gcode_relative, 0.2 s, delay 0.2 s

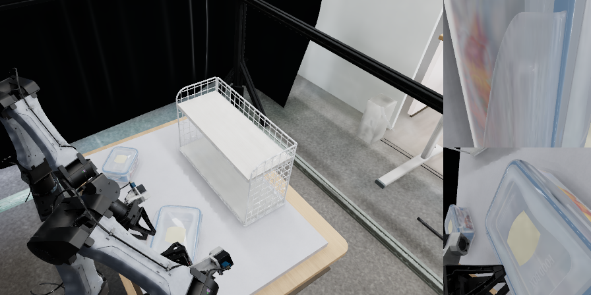R 220 -280 150, 42 77 -48, 7 -56 -83, 63. L 196 -123 66, 50 -55 -67, 52 -43 74, 34. Camera 64 -687 901, 40 61 -69, 84 -54 0

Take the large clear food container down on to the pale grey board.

T1 G91 G1 X0.0 Y0.0 Z0.0 A0.0 B0.0 C0.0 S62.1
T2 G91 G1 X-0.6 Y-1.9 Z1.3 A-0.3 B-0.2 C0.0 S32.9
